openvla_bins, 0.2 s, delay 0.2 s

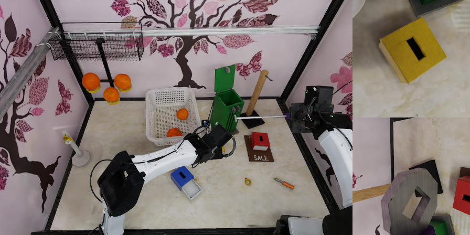R 445 -6 768, 24 -8 97, 5 100 7, 24. L 139 133 833, 27 12 96, 96 -10 -26, 45. Camera 873, -1 -65 -76

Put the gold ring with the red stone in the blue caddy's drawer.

128 128 128 128 128 128 0 145 141 124 128 129 134 125
